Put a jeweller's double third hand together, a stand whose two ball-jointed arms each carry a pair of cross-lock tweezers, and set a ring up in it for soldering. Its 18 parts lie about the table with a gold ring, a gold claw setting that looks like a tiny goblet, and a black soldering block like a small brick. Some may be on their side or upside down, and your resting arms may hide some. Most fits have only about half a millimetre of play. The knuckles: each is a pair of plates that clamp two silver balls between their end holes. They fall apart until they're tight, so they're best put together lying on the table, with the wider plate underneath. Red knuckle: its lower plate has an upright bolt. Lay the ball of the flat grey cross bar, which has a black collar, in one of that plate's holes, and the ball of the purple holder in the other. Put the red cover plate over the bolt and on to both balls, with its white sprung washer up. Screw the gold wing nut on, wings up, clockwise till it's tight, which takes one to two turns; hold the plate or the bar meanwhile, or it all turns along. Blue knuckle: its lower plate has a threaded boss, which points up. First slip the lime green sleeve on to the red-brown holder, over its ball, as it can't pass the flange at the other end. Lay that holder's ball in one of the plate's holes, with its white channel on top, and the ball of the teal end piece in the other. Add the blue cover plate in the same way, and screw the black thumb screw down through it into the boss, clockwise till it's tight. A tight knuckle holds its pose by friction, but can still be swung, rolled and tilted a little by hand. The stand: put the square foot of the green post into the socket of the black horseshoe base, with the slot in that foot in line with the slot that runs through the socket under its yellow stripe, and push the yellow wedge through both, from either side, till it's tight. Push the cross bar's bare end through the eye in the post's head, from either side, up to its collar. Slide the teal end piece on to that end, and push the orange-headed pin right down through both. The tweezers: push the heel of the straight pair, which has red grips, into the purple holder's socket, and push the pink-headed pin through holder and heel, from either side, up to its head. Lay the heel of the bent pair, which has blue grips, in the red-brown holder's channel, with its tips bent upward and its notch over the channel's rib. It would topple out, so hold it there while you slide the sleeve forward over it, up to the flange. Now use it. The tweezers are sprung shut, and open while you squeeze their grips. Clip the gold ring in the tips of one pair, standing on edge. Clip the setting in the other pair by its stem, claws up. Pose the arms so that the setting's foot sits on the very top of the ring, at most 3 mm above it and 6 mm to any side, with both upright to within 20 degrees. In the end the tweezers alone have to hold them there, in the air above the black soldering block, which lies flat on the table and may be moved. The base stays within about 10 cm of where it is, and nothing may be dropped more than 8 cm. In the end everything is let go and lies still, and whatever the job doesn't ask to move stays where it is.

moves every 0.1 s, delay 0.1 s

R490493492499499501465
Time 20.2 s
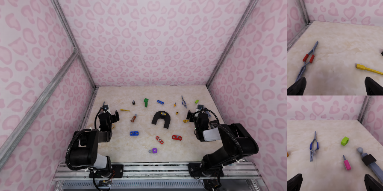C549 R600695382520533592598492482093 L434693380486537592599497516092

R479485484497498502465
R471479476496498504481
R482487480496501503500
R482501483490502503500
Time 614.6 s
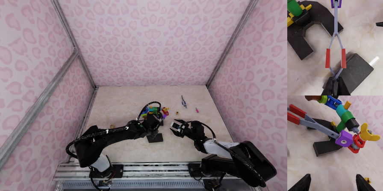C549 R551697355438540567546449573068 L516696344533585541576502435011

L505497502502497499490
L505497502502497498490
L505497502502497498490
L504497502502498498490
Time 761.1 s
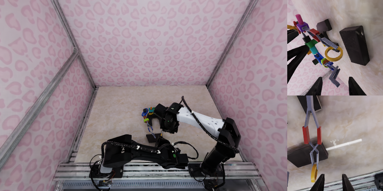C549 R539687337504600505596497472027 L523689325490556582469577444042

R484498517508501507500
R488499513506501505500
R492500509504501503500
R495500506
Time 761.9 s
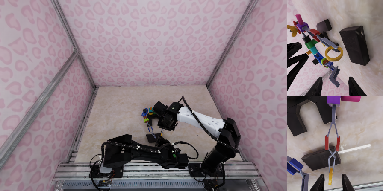C549 R534686342497599513595507470027 L523689325490556582469577444042

R501502499
R501502499
R501501499
hold
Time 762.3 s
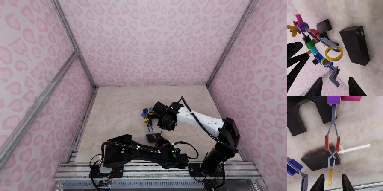C549 R534686342498599513595506470027 L523689325490556582469577444042

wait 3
R499494504499493500524 L489490498498497496500
R496489508498486501524 L479480495496493493500
R495488509498484501513 L476477494495492492500
R495490510497480502500 L472477496494487489500
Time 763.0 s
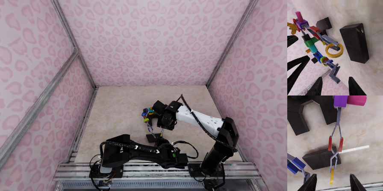C549 R533684344497599513597506476050 L521687324490558581472577442042

R495493509495476502500 L470483499493483487500
R493495511495472503500 L471489501492479486500
R491495512496470504500 L472490503491477484500
R491496512497468505500 L475491504491476483500
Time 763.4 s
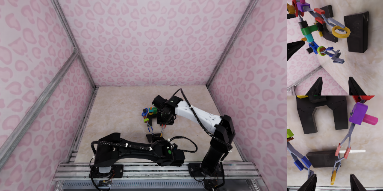C549 R531682349493599510600507495050 L514682324486564576489575435042

R491496512497468506500 L478491502492476481500
R491497513498468507500 L482491501492476481500
R491497514499468507500 L484493501492476481500
R490497514500467508500 L486493501492475482500
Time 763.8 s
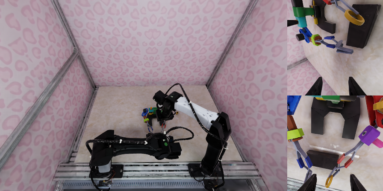C549 R529681355488599507597511522050 L508681325480572567516570430042

R490497514500467508500 L486494501493475482500
R491497515501468509500 L488494501493475482500
R491498515502468509500 L488495501493475482500
R491498515502468510500 L490494501494475482500
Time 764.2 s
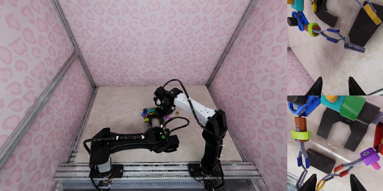C549 R528680361481598504586515548050 L505681327477579556542561432042

R491498515503468510500 L491494500494475483500
R491498516504468511500 L493494500494474483500
R492498515505468511500 L494494501494474483500
R492498516506469511500 L494495501494474483500
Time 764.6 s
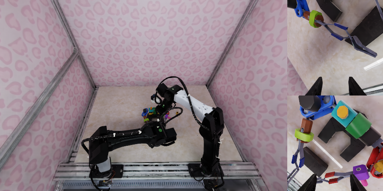C549 R527681367475597501569517570050 L503681328476585546565549442042

R492498517506469512500 L495495501494474484500
R491499518507469512500 L496494501494474484500
R492499519508469513500 L498494502494474484500
R493499518509469513500 L499494503494474484500
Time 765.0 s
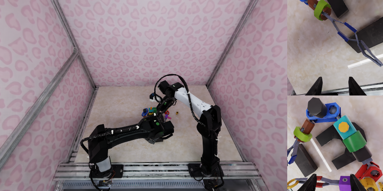C549 R527681373469595500548516587050 L502681329478591536583537458042

R492499519510470513500 L500495503494474484500
R493499519511470514500 L501495504494474484500
R493500520511470514500 L502495504494474485500
R494504520512471514500 L505496506494474485500
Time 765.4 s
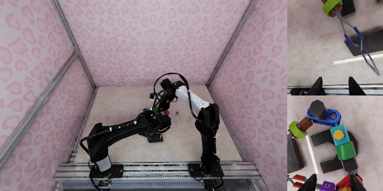C549 R528682379462593499523510597050 L501680331482595526595523479042

R494507521513471514500 L507496508494473485500
R493505512509478512500 L509499510494473485500
R492501506506485510500 L510502511494473486500
R491498501503490508500 L513506514493474486500
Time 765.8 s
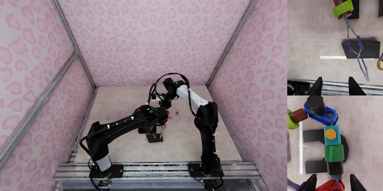C549 R529685385456590499501501600050 L502679334490598518599510503042

R491497499501494507500 L516508517493474486500
R492497498500495506500 L518509518494479488500
R493497498499497506500 L517509515496484490500
R494498498499497505500 L516508512497489492500
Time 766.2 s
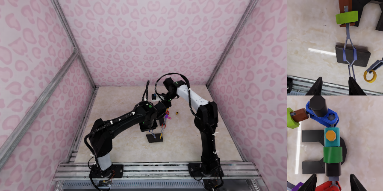C549 R528685385454589499496499600050 L505682339496599510597501526042

R495499499499498504500 L513507511498492494500
R497501499 L511505511499493495500
L510505510499494496500
L509504510499494496500
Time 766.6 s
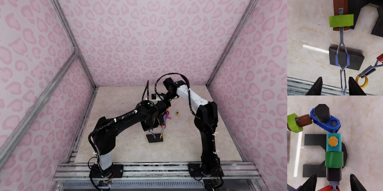C549 R526684385450587498493499600050 L508684341499600508595498533042

L508504510499494496500
R502502500 L507504510499495496500
R502502500 L505503508499496497500
R502501500 L505502506499497497500
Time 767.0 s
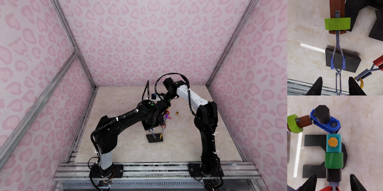C549 R526684385450586498493499600050 L510686343501600508593496536042

R502501499 L504501504499497497500
L503500504499498498500
L502500504
L502500504
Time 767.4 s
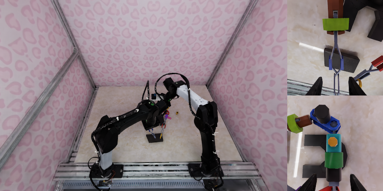C549 R526684385450586498493499600050 L510686343502600507593495537042

L501501503
hold
hold
hold
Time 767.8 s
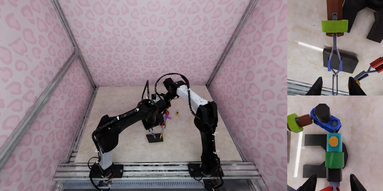C549 R526684385450587497493499600050 L511686344503600506592495538042

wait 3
R494506500 L500509501
R489512500 L500516501
R486515500 L499521501
R485516501 L497523499
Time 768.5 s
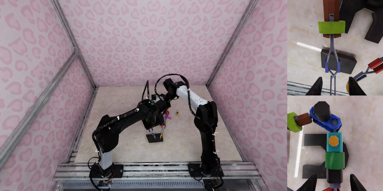C549 R526686384450587497494500600050 L511687345504600507592494538042

R486516501 L497520500
R488516502 L498517500
R491514503 L498515499
R491513503 L498515498
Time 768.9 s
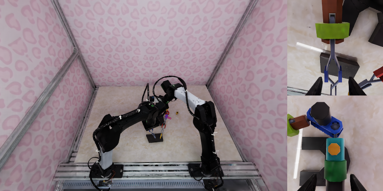C549 R523690384450586497493499600050 L511692345504600507592494539042

R491512501 L497515498
R492511501 L497513498
R492510500 L497512497
R493509501 L496511497
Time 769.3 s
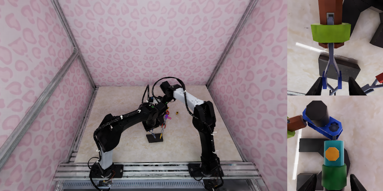C549 R521692384450586498494499600050 L512695346504600507592494539042

R494508500 L496509496
R495507500 L495508496
R496507500 L496507496
R496506500 L495507496
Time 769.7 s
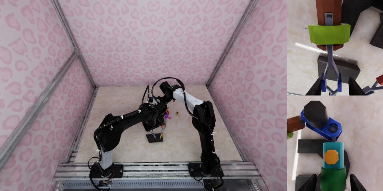C549 R521692385449586498494499600050 L512695346504600508592493539042

R496506500 L495507496
R497505500 L496505497
R498503500 L497503498
L498501499
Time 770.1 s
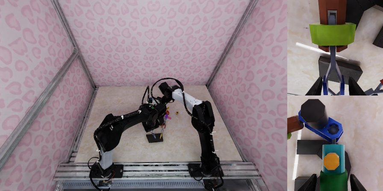C549 R520694384450587497494499600050 L511697345503600507592494539042

hold
hold
R500499500501499500460 L500500500501501500483
R500499500501499500460 L500500500501501500483
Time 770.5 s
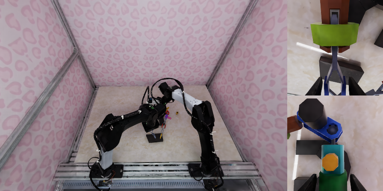C549 R520694385450587498494499600043 L511697345503600507592495539038

R500499500501499500466 L500499500501501500491
R500499500501499500466
R500499500501499500466
hold
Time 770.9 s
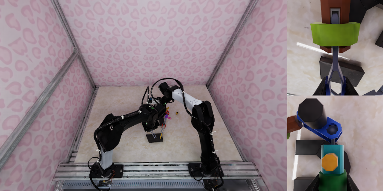C549 R520694385450587498494499600036 L511698345503600506592495539027

L500498500501500500490
L500498500501500500490
L500498501501500500492
L500498501501500500495
L500498501501500500495
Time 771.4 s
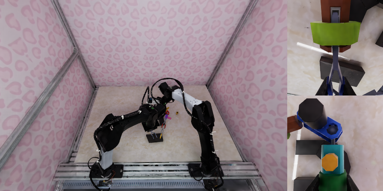C549 R520694385450587498494499600036 L511698345503600506592495538022

L500498501501500500495
L500498501501500500505
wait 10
R500499500500502500490 L504499502501498500500
R500499500500505500490 L507499502500496500500
R500499500500508500490 L510499504500493499500
R500499500499510500490 L512499506500491499500
R500499501498509499490 L511502506500492500500
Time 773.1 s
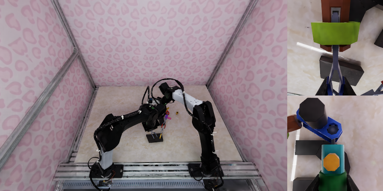C549 R520694384450586500495497600036 L511697345503600507592495540022

R499499501498508499490 L511504507500491500500
R499499501498507499490 L512505509500491499500
R498499501497507500490 L512505509500491499500
R498499501497507500490 L513505510501490499500
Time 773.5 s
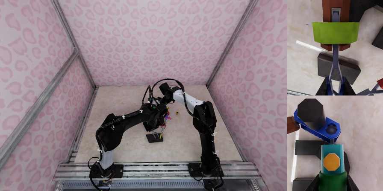C549 R520694384449586501496497600036 L513696345502600506590496543022

R498499501497507500490 L514505511501490499500
R498499501498507500490 L513505511501490499500
R498499501498506500490 L511505510501492499500
R498499501498505500490 L509505508501494499500
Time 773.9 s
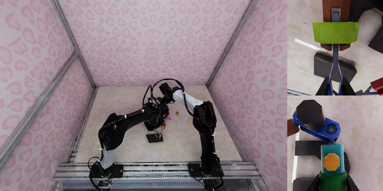C549 R520694384450586501499498600036 L514696346501600506588496547022

R498499501499503500490 L508506507501495499500
R498499501 L508506507500495499500
R498499501 L508506506500495499500
R498499500 L507506505500496499500
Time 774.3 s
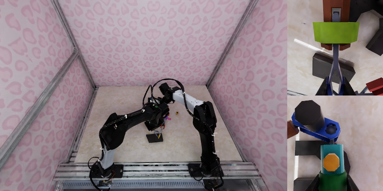C549 R520694384450587502502499600036 L515696347501600507587496549022

L505505503
L504504502
L502503501
L502502501
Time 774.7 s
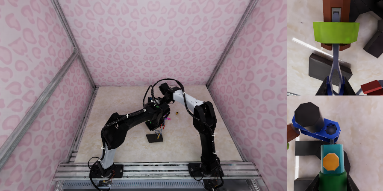C549 R520694385451587502503499600036 L516697347501600508585495552022

hold
hold
R500500500
R500500500500500500490
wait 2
R500500500500500500514
R500500500500500500512
R500500500500500500511
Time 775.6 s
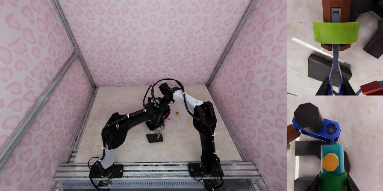C549 R520694385451587503504499600042 L517697347501600507585496552022

R504500500
R508500502
R507501500
R512491500
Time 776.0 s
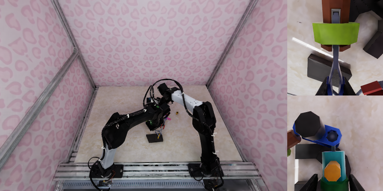C549 R518694384451587503504498600047 L517697347501600507585495552022

R516481499
R518471498
R517461498
R511466497501498502500
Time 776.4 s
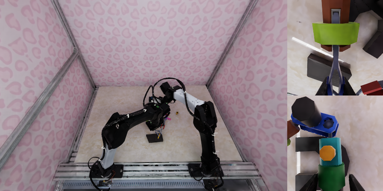C549 R524692385453588502505500600047 L517697347501600507585495552022

R505475494501497502500
R500485493500497502500
R498489494499497502500
R497489495500498502500
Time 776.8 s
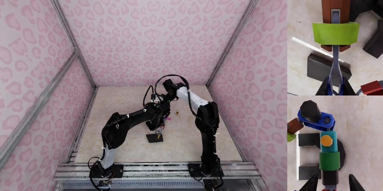C549 R527687386453588503505499600047 L517697347501600507585495552022

R497489496500498503500
R497491497501498503500
R497492498
R498493499
